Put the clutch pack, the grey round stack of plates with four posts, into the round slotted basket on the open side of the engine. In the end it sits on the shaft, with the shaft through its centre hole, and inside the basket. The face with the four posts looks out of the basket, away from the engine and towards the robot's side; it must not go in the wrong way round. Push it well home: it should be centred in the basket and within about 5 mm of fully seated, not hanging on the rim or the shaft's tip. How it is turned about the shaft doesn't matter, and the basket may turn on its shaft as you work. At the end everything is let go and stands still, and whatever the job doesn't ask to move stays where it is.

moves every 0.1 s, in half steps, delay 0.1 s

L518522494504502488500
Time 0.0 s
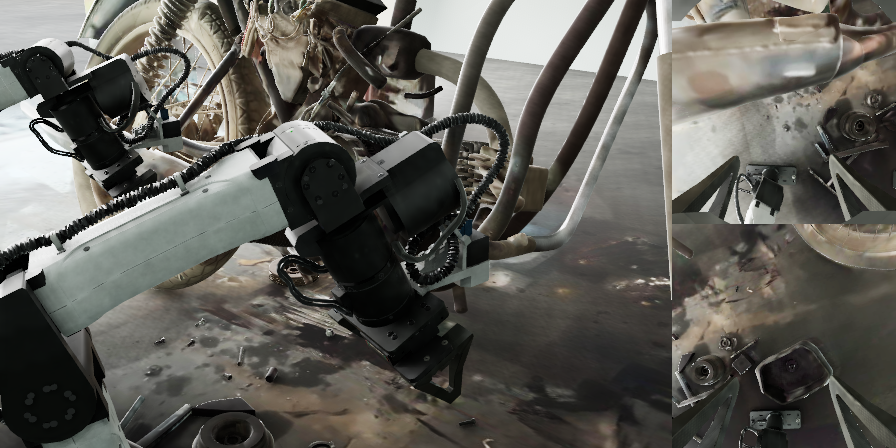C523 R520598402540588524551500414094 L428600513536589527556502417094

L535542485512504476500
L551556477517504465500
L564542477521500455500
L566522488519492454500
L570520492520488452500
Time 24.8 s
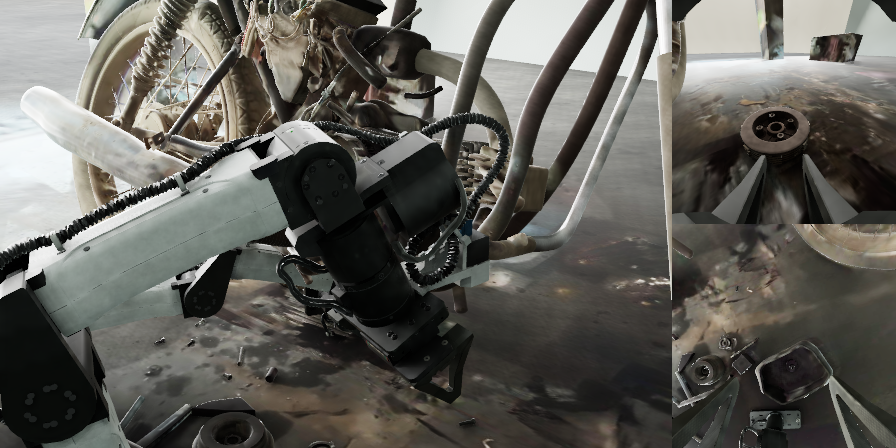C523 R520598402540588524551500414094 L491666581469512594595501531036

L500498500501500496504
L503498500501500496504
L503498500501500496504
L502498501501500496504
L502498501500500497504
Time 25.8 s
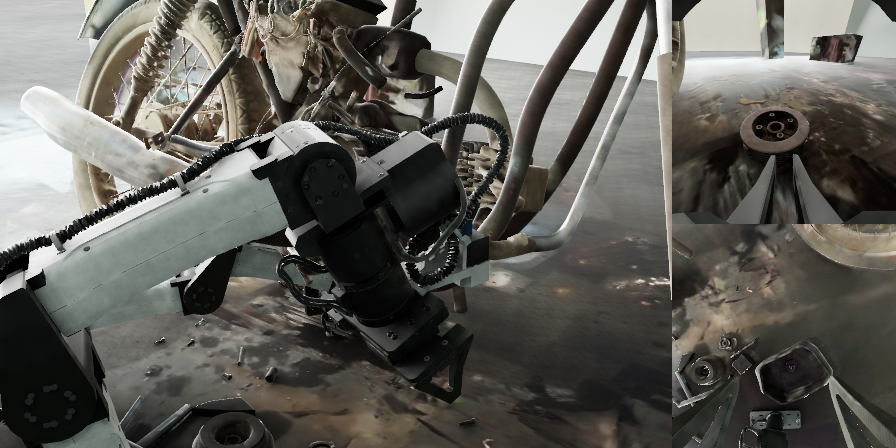C523 R520598402540588524551500414094 L491666581470513594595499531016

L500498500500500500504
L500498500500500500504
L500498500500500500504
L500498500502500501504
L500498500502500501504
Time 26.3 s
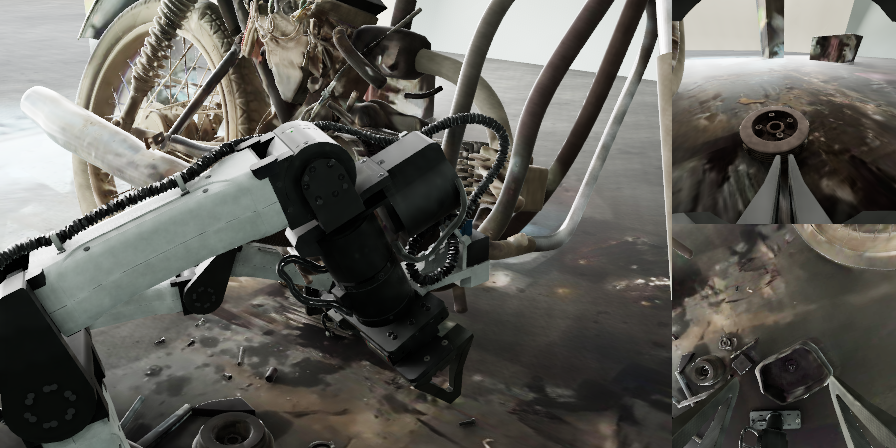C523 R520598402540588524551500414094 L491666581470513594595498531006

L500498500502500501504
L499498502502500501504
L500498500502500501504
L500498500502500501504
hold
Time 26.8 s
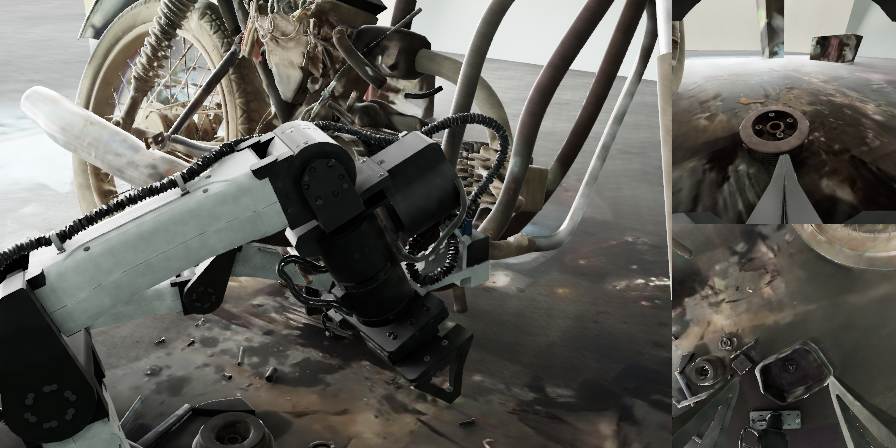C523 R520598402540588524551500414094 L491666581470513594595498531008

L499498502502500501540
L499498502500500503540
L500498500500500503540
L500498500499500502540
L500498500499500502540
L498500499499500502528
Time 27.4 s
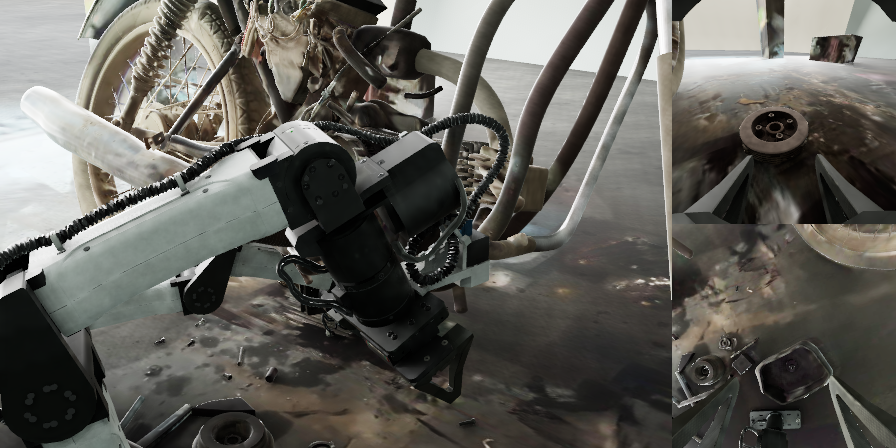C523 R520598402540588524551500414094 L492665581470513594595497531081

L498502499500500503513
L496504499499500504505
L497504500
L498504499
L498504499
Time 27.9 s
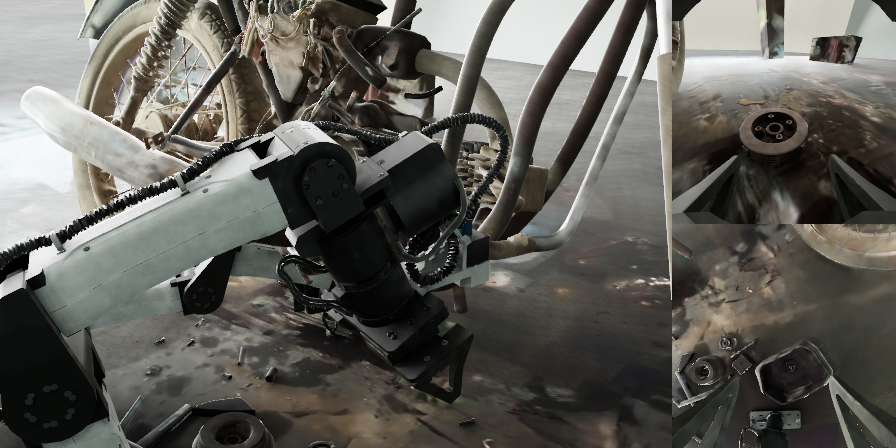C523 R520598402540588524551500414094 L492665581470513594595498531093

L498504499
L500504500
L500504500
L500504500
L500504500
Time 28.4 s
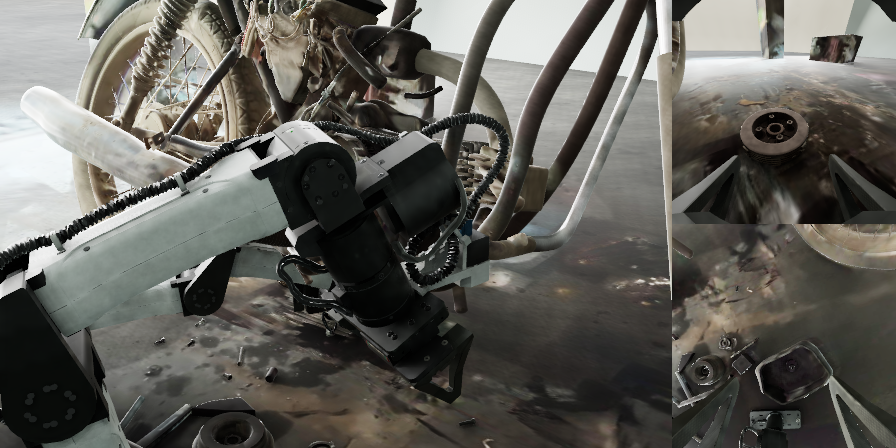C523 R520598402540588524551500414094 L492665581470513594595499531093

L500504500
L499504502
L498504499
L498504499
L498504499
L497504500
L499504502
L500504500
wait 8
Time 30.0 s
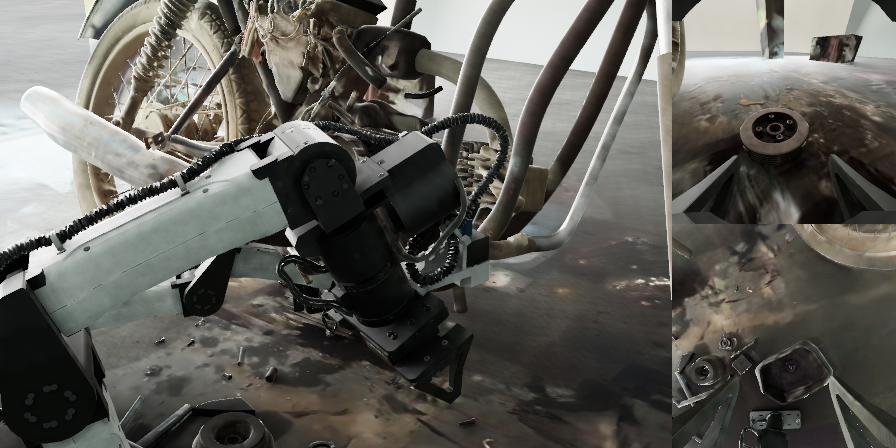C523 R520598402540588524551500414094 L492665581470513594595499531093

hold
hold
hold
hold
L496494505499498502500
L493494512497498508500
